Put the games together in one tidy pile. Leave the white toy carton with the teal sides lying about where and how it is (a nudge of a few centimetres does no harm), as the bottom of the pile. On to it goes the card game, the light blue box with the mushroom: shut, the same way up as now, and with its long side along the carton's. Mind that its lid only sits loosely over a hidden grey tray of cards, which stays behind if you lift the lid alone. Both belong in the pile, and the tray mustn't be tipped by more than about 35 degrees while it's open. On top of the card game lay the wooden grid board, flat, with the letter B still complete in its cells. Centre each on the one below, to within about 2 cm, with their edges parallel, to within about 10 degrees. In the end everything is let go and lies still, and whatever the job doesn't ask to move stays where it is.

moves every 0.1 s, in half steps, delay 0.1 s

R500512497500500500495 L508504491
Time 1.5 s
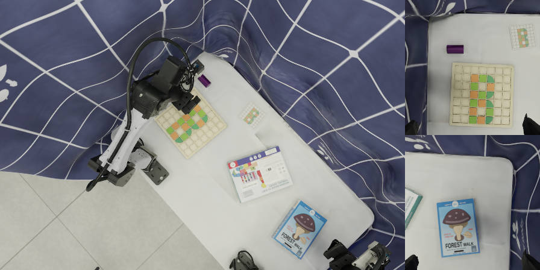C582 R609731195533588534571500430092 L487734320536588531568498426092

R501522496500500500495 L516506482
R503556487496496507479 L541516451497500497489
R504578477494494513481 L561520425494500495490
R504606471491488522468 L576526399485498490485
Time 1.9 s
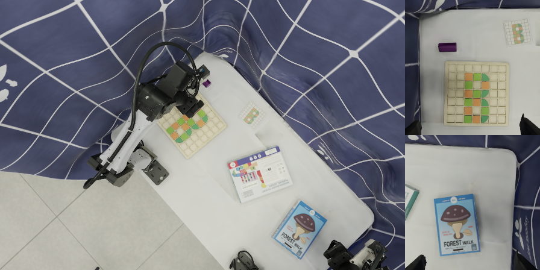C582 R609742192527592530571502430069 L494738313536590525563496423082

R503620476490484526477 L582530391479494484489
R503630479489482530466 L586536387475490483484
R503640481488480532476 L588538383469490484489
R503642484487480533466 L588540383468490485485
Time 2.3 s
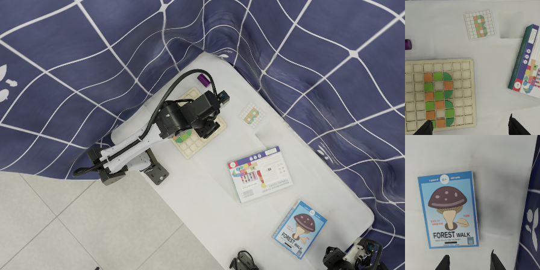C582 R609762188511597523574508433029 L508744296542590515559486421063

R502640483487480533476 L588544383467490487490
R502630486489482530495 L590552380465492488485
R502622486490484529500 L590558380463492491489
R501584490494488519500 L589560378461494490484
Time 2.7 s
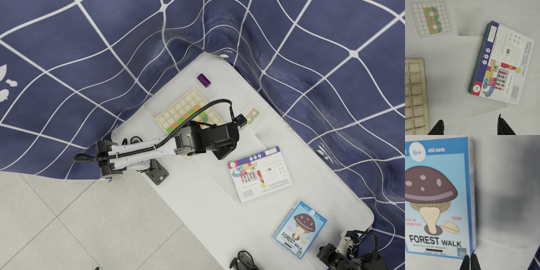C582 R609786185490598514577517438000 L525752276550587503556470423043

R502556491497492513500 L587562377460496491489
R504522496500494503500 L583564376460498494485
R508510497 L581566374461500495489
R505504497 L581570374461502495485
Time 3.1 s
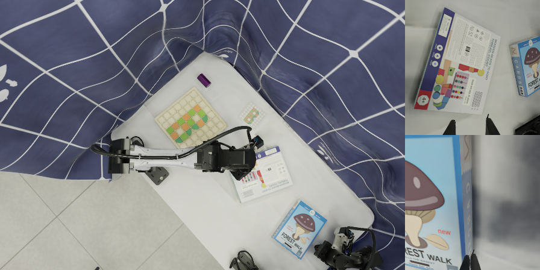C582 R609795184481598511578522441000 L542762257557581487552452429022

R507504498 L579572375461502495490
R507504498 L576578378463504497487
R505504497 L575582379464504498492
R503504497 L573586381464506498500
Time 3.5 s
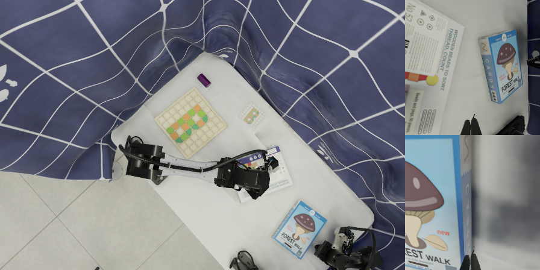C582 R609795184482598512578521441000 L558774237563572472545437437000

L572588382464506498500
L567580391466506496500
L567568397467506495500
L553534422473506495500
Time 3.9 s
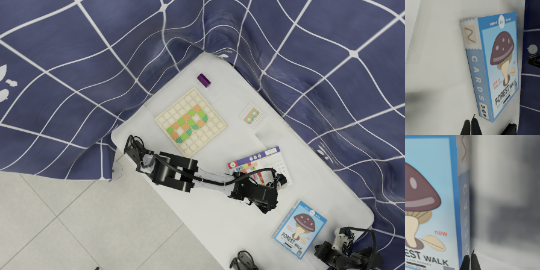C582 R609795184482598512578521442000 L570792220564565460541426447000

L537512442480504496500
L525490463486504495500
L521478473490504494500
L516478479494504495500
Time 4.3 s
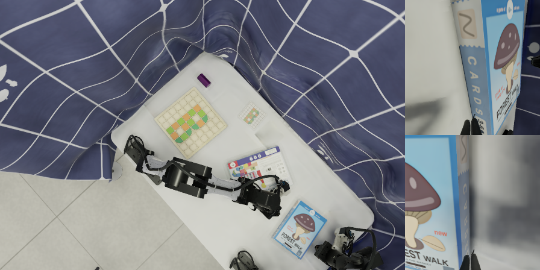C582 R609795184482598512578521442000 L574798214564562455541422453000

L514480481494504495500
L514480481495504493500
L514482481496504496500
L509486484
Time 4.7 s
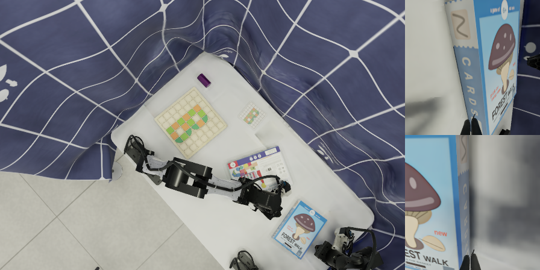C582 R609795184482598512578521442000 L576796212565560453539421454000

L504492490
L498500496
hold
hold
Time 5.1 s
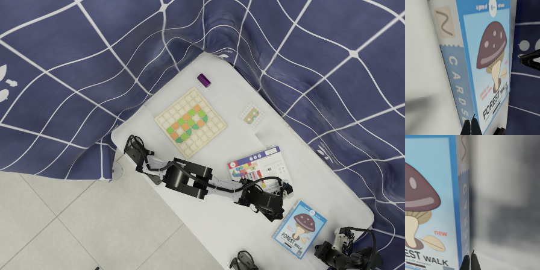C582 R609795184482598512578521442000 L576795211565559452538420454000

hold
R500508500 L501510499
R500514500 L502520494
R497532500 L505544488
R496546502 L507558483
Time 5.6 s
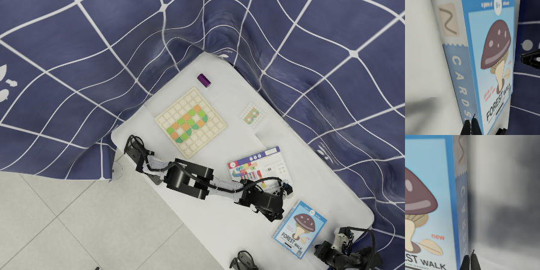C582 R610797184483598512578521442000 L576797210564559452539420454000

R493542502 L506552484
R492530501 L505538491
R490512505 L514512493
R489504509 L521496494
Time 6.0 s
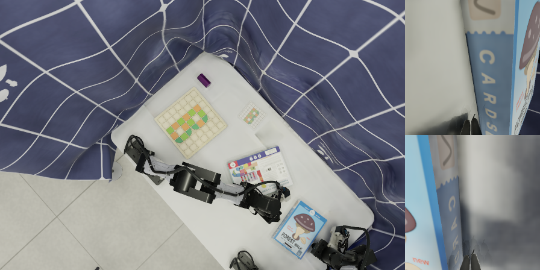C582 R609804184482598512578521442000 L576806207562560450539421453000

R478500518503500503500 L522492493
R472496526506500505500 L522494493
R465494533510500509500 L517490493501498496500
R465492536512500511500 L514484493500500494500
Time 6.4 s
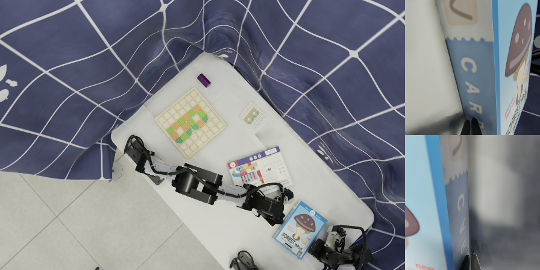C582 R607805184480597511578523441000 L579805205563559449538420454000

R456492544516500515500 L518470486498500487500
R448494550519500517500 L523458480495502485500
R451494550519500517500 L523450480493502483514
R452494548519500517500 L524440479490500481506
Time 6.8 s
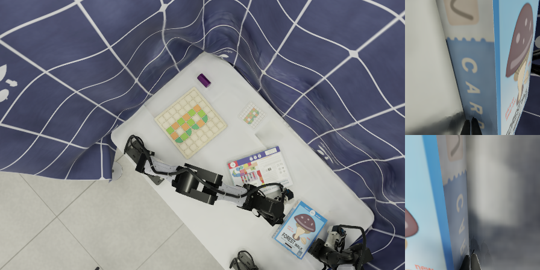C582 R607806184481598511578522441000 L579806205563559450539420454004

R455494545521500519500 L521434479483500474514
R455496545522498520500 L517428481477498469511
R456496544522498520500 L513432482470498468524
R453496544523498523500 L509442484469498472517
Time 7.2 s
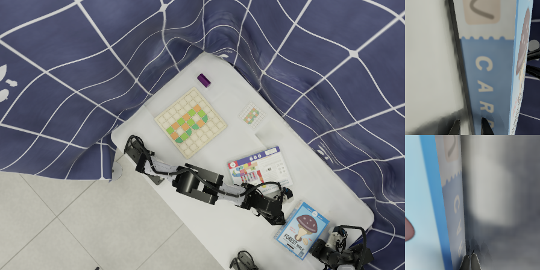C582 R609806183484598509578518440000 L580804205569550448534414461025

R457496542523498523500 L509450481467500474523
R459498544523496523500 L506464481466500475516
R463498539522496520500 L510464480465500477511
R464498540522496520500 L507478480466500481500
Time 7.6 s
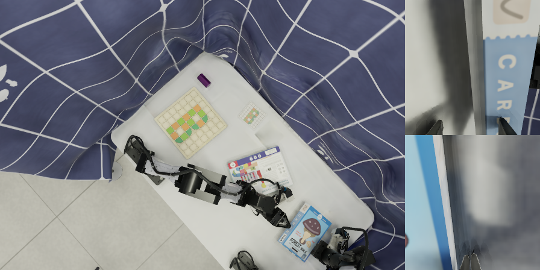C582 R611806181485599508577516438000 L583797203577527442518404478049

R466496539522494520500 L503494484474500490500
R470496537519494517500 L501504487481500497500
R474494536516496512500 L501492493489500501500
R477494533513496509500 L501480496493498499500
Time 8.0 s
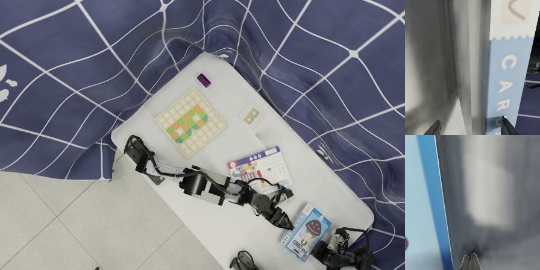C582 R611807181484598509577518439000 L584795202578516440512401489051

R483494528509496505500 L500462500496498496510
R487494523506496502500 L499446504495498493510
R489494522506496502500 L499446504497498492505
R487494521506496502500 L499448504497498492500
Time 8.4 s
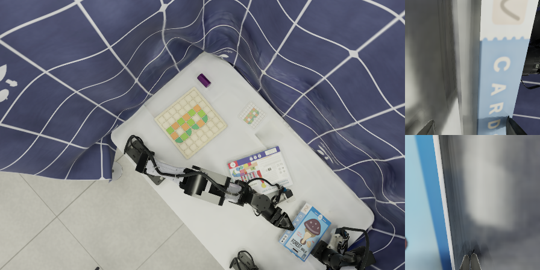C582 R610807182484598510577519439000 L584795202578516440513401491061

R487494521506496502500 L499448504498498493500
R487494521506496502500 L499448504498498493500
R486494519506496502500 L499448504497498492500
R486494519504498504500 L499450504497498492500
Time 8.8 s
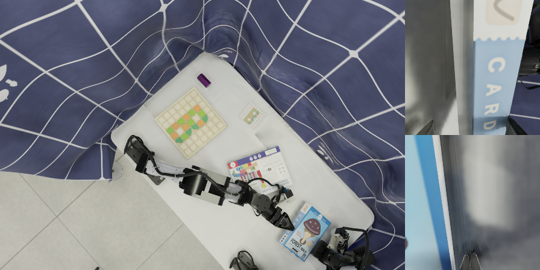C582 R610807182483598510577519440000 L584795202578516440513401491061

R491494513 L497460503498498493500
R498494509 L499468504498500493500
R499494504 L500480503
R500494503 L499494501
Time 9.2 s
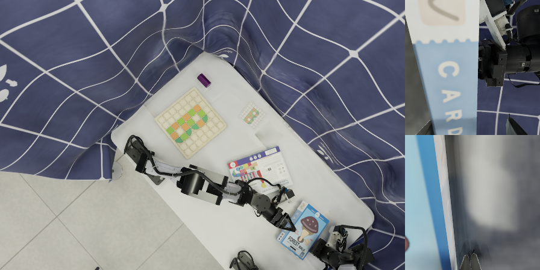C582 R609807184482598511578521441000 L584789202579513440510401492061

R500496503
R501496501
R503496503
R503496503
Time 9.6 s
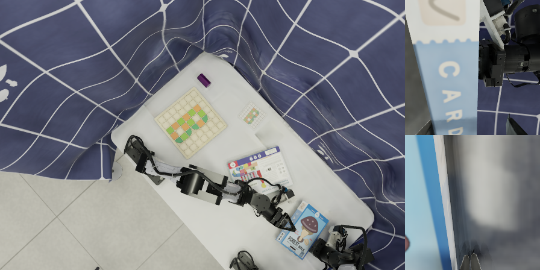C582 R609807184482598511578521441000 L584789202579512440510401492061

R504496501
R504496501
R504496501
R504496501
R487496512506498502500 L507502495509500514500
R470498525509498508500 L511504488520500526500
R469500523510498509500 L522502482527500529500
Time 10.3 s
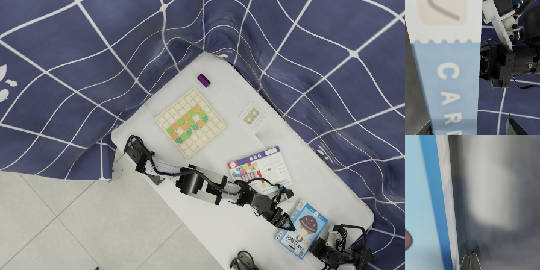C582 R608806185481597513578523442000 L583793203577521440518402489061

R472506513506500511500 L531488474530502524500
R484508500500502506500 L528476477520502507479
R494508492497502503500 L522470484509502492479
R509506481494502498500 L516468490504500490460
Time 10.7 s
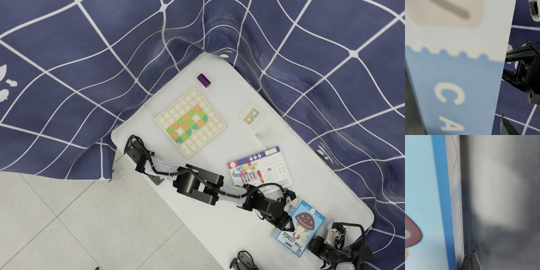C582 R606805188480597516578526443000 L584797201570543444536410476041

R522504469490502494500 L514472493502500491460
R525494469485502487500 L510482498503498497469
R531482468482502478500 L507494498503498500470
R529476470483502480500 L507486493500498494470
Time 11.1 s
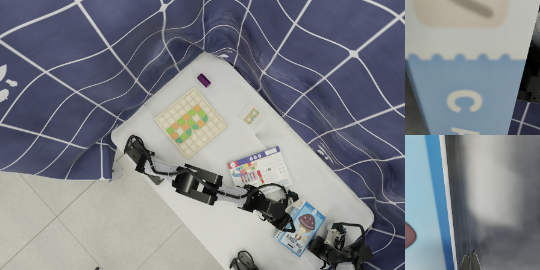C582 R607804186483598513579521442000 L585794201571541443533409475031

R524478476486502485500 L506478490499500489490
R519466482488502492500 L489456509498504490490
R518448486491502492500 L471440530500508494490
R518428495494502489500 L448424571500522494490
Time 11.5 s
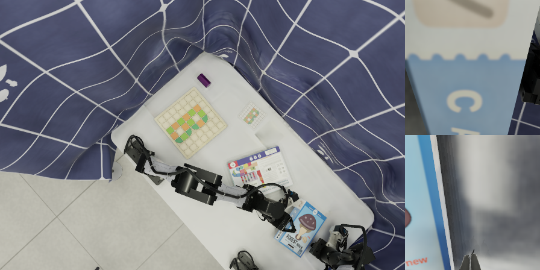C582 R607800184485598509579518441000 L584792201572540443531408476031

R516420503494500489500 L438412603499534492490
R507422514503500500500 L432428632501542490490
R499426523509502511500 L422450634501548490490
R488434535517502517536 L410476620499556492490
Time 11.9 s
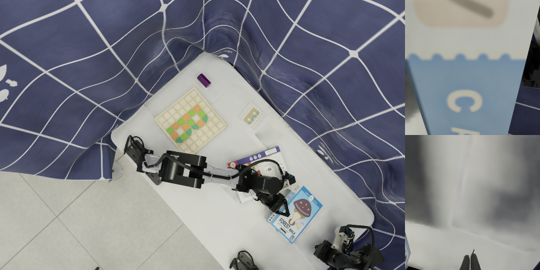C582 R605784186481598510578521442000 L574779224564539434529408473031

R482442548521502521536 L404488612498562490490
R474458554521502524540 L405492608496564486490
R474470557521502524530 L413486607491564476490
R483488544516502522527 L442472593489560461490
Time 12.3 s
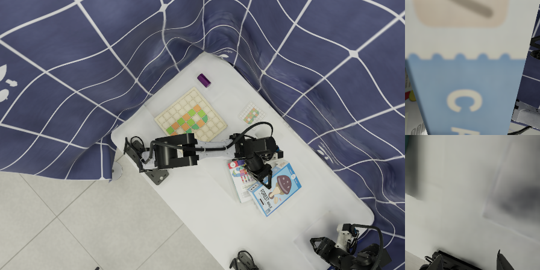C582 R601774193472594520576535444053 L558782244544545423536412469031

R492496530511504515513 L459496586490550457490
R501504517505502510505 L482512556493536454490
R506508508 L498510533494524452490
R510510504 L506498511493514462490
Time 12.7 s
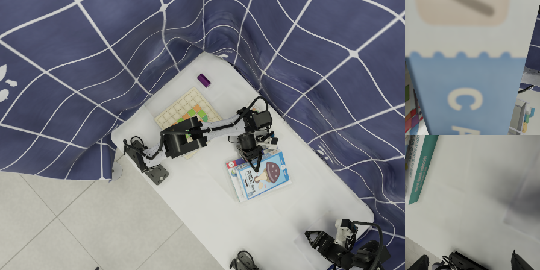C582 R597772198465590527572544447073 L549782258529541414521409464031

R511512502 L510494501489508477490
R513512501 L510496501487504488490
R513512501 L510496501486502495490
R510510498 L511496502486500495490
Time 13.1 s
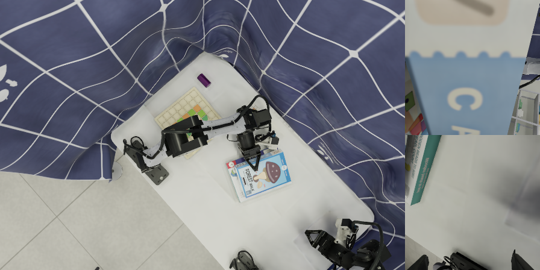C582 R598772198464589527572545447073 L549782258529540413512408461031

R508506497 L510498501486500498490
R505504497 L507500501487500499490
R505504497 L504496501490500499490
R504502496 L504494501494500498490
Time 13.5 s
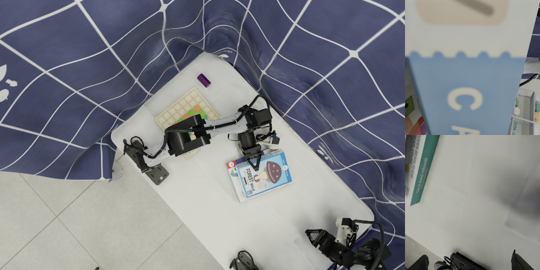C582 R598773198463589526571545446073 L550782258529536411511407466031

R504502496 L503494500
hold
hold
hold
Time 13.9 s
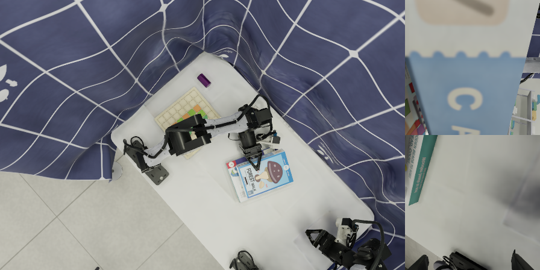C582 R598773198463590525572544446073 L550781258530534411509406467031

hold
L497508497
L495514493500500503490
L491524489
L485532484498498506490
L479536479495498509490
L478528480495500512490
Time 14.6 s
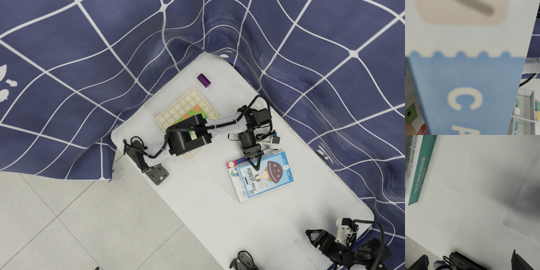C582 R598773198464590525572544446073 L550784258531534411507406467031

L482524484492500509490
L485528490489500504490
L485528490492500506519
L487522488495502509519
